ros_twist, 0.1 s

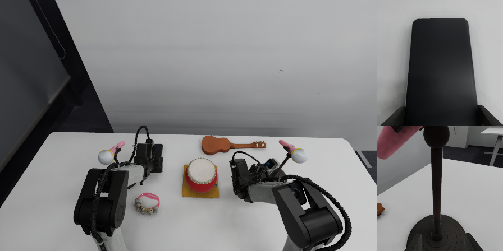R 364 -298 105, 46 -87 -19, -88 -47 0, 44. L 443 233 28, 63 0 -78, 0 -100 0, 75. Camera -50 38 840, 67 2 -74, 3 -100 0

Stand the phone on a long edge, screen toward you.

right_twist: {linear: {x: -0.007, y: 0.065, z: 0.020}, angular: {x: -0.08, y: 0.12, z: 0.46}}
right_gripper: {position: 0.045}
left_twist: {linear: {x: -0.062, y: -0.059, z: 0.099}, angular: {x: -0.09, y: 0.04, z: -0.44}}
left_gripper: {position: 0.034}
